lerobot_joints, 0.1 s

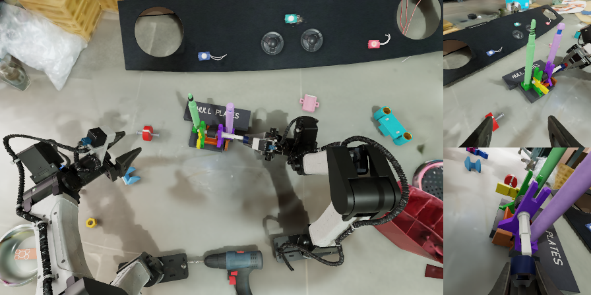R joints -5 109 32 39 -65 -62, 343 -108 67, 41 88 -26, 86 -28 42, 24. L joints 26 80 56 -37 67 59, 327 220 225, 58 -74 -34, -79 -61 -1, 60. Camera 87 17 829, 30 -5 -95, -15 -99 0
{"right_j1.pos": -5.3, "right_j2.pos": 108.7, "right_j3.pos": 31.6, "right_j4.pos": 38.8, "right_j5.pos": -65.5, "right_j6.pos": -61.8, "right_grip.pos": 26, "left_j1.pos": 26.5, "left_j2.pos": 79.8, "left_j3.pos": 55.7, "left_j4.pos": -37.0, "left_j5.pos": 66.9, "left_j6.pos": 59.4, "left_grip.pos": 63}

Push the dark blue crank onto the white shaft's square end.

{"right_j1.pos": -6.7, "right_j2.pos": 108.0, "right_j3.pos": 32.0, "right_j4.pos": 37.4, "right_j5.pos": -66.9, "right_j6.pos": -63.3, "right_grip.pos": 0, "left_j1.pos": 26.5, "left_j2.pos": 79.8, "left_j3.pos": 55.7, "left_j4.pos": -37.0, "left_j5.pos": 66.9, "left_j6.pos": 59.4, "left_grip.pos": 64}
